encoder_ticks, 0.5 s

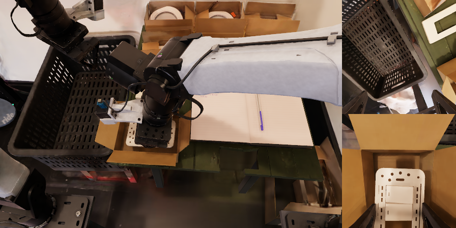R joints 65 113 87 -48 -3 -26, 178 88 69, 7 26 -96, 100 1 7, 64. L joints -6 96 86 -74 3 25, 322 265 155, 11 -7 -99, -53 -85 0, 94. Camera -78 -1 552, 53 8 -84, 8 -100 -4
2784,3335,3035,1502,2017,1748,64,1975,3136,3025,1209,2086,2334,94

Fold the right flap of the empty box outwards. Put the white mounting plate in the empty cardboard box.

2782,3362,3014,1540,2022,1751,53,1975,3136,3025,1209,2086,2334,95
